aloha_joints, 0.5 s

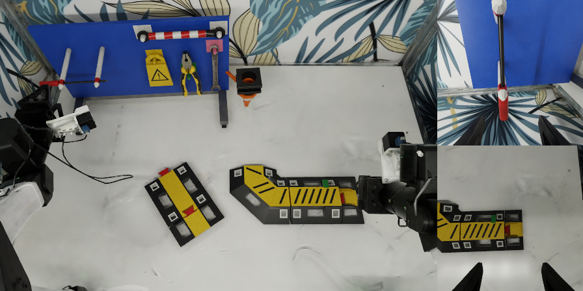R joints 0 55 55 -58 2 1, 245 -309 200, 52 -3 -85, -2 -100 2, 63. L joints 18 88 43 38 15 91, 454 404 234, 99 4 -12, -12 -2 -99, 58. Camera -10 -2 861, 48 2 -88, 1 -100 -2
[0.312, 1.534, 0.757, 0.663, 0.263, 1.587, 0.64, 0.007, 0.957, 0.962, -1.009, 0.043, 0.015, 0.70]

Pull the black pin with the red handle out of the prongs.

[0.312, 1.541, 0.770, 0.689, 0.262, 1.590, 0.64, -0.063, 0.929, 0.990, -0.998, -0.013, -0.041, 0.70]
